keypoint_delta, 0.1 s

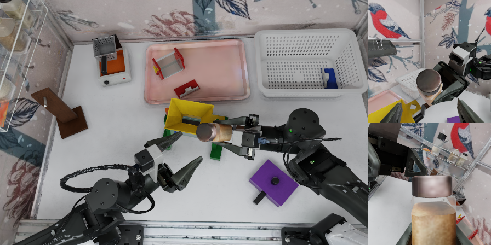R 29 609 239, -98 6 19, 14 -43 89, 41. L -40 577 190, 80 -18 57, 57 -4 -82, 69. Camera 905, -8 91 40, 100 8 0

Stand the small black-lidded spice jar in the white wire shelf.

R499498500506482539495517465 L502501499499487496494490504
